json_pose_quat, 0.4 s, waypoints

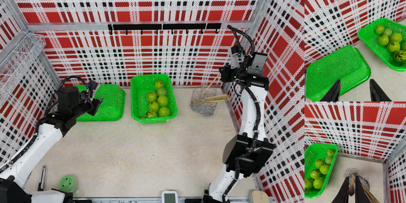R 501 -393 374, 87 24 -44, 22 -97 -9, 8. L 410 192 290, 85 -27 -45, -41 -88 -25, 45. Camera -125 -70 903, 64 0 -77, -1 -100 -1
{"right": {"position": [0.501, -0.393, 0.374], "rotation": [0.095, -0.846, -0.072, -0.520], "gripper": 0.008}, "left": {"position": [0.410, 0.192, 0.290], "rotation": [0.007, 0.816, -0.246, 0.523], "gripper": 0.045}}

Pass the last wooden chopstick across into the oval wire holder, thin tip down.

{"right": {"position": [0.539, -0.392, 0.295], "rotation": [0.135, -0.857, -0.054, -0.494], "gripper": 0.000}, "left": {"position": [0.409, 0.193, 0.286], "rotation": [0.009, 0.818, -0.247, 0.519]}}
